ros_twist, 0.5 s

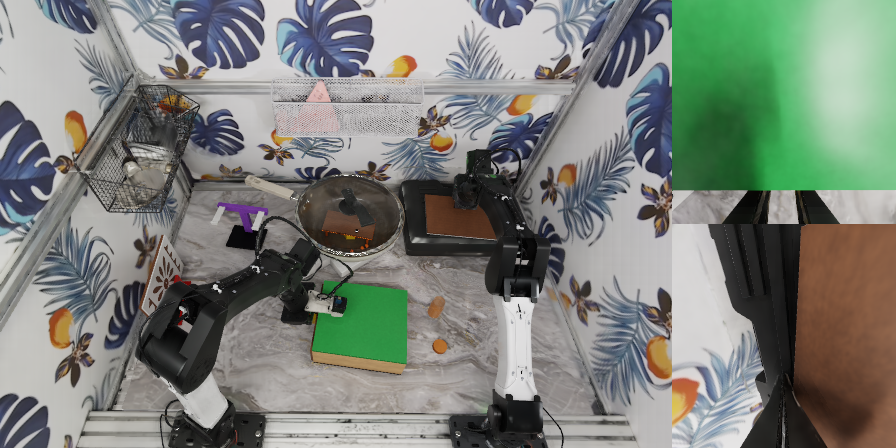R 645 -336 95, 62 -6 -78, -78 9 -62, 0. L 250 117 57, -3 -25 -97, -99 13 0, 20. Camera -122 54 902, 62 0 -78, 0 -100 1

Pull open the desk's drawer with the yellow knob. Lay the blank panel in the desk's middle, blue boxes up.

right_twist: {linear: {x: -0.023, y: 0.001, z: -0.010}, angular: {x: 0.02, y: 0.11, z: 0.00}}
right_gripper: {position: 0.000}
left_twist: {linear: {x: 0.006, y: 0.089, z: 0.000}, angular: {x: 0.04, y: -0.01, z: -0.08}}
left_gripper: {position: 0.016}
